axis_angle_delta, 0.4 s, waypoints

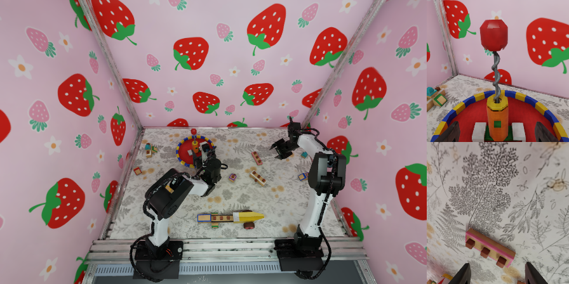R 474 -291 80, 29 31 -91, -78 -48 -41, 50. L 421 137 187, 91 42 -2, 42 -91 -4, 70. Camera -114 86 904, 63 -2 -78, -2 -100 2

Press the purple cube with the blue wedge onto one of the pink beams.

right position: -4.1 -5.9 -1.1; rotation: -0.63 0.43 -0.65 17.3; gripper: 5.0
left position: 0.0 0.0 0.0; gripper: 7.1
